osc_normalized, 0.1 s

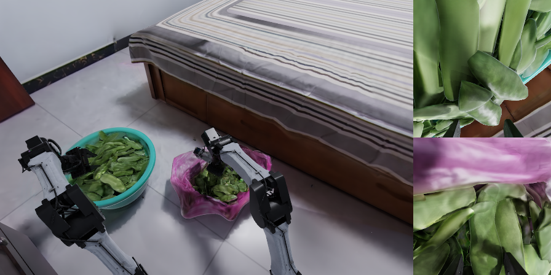R 430 -25 102, 27 -3 -96, 83 -50 25, 40. L 389 466 205, 61 -32 -72, 78 36 50, 42. Camera -88 12 890, 67 2 -75, 2 -100 0

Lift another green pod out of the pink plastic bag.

[-0.001, -0.002, 0.001, -0.008, -0.010, -0.002, 0.15, 0.000, 0.000, 0.000, 0.000, 0.000, 0.000, 0.10]
